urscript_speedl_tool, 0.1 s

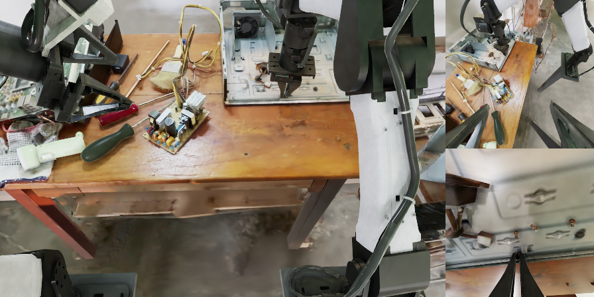R 159 531 544, 1 100 -2, 99 -1 -10, 5. L -141 296 326, 77 58 27, 34 -2 -94, 91. Camera 548, 2 81 58, 100 -2 0

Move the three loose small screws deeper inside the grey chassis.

speedl(in_tool([0.013, -0.013, -0.022, 0.01, 0.01, -0.02]), a=5) # right
rq_move(252) # right
speedl(in_tool([0.000, 0.000, 0.000, 0.00, 0.00, 0.00]), a=5) # left
rq_move(0) # left
